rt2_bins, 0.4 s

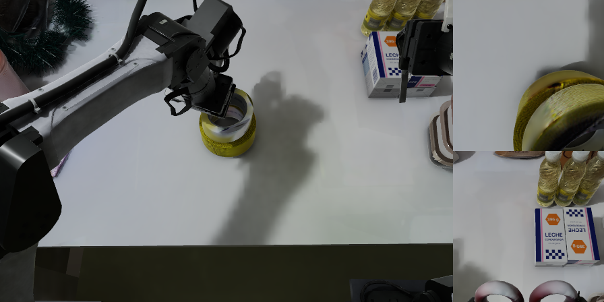R 360 -299 268, 75 -5 -66, -6 -100 1, 60. L 385 23 93, 27 -11 -95, -40 -92 -1, 61. Camera 9 -7 699, 41 0 -91, -5 -100 -2

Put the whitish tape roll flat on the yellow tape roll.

0 128 128 128 128 128 128 201 128 127 128 128 128 128 82
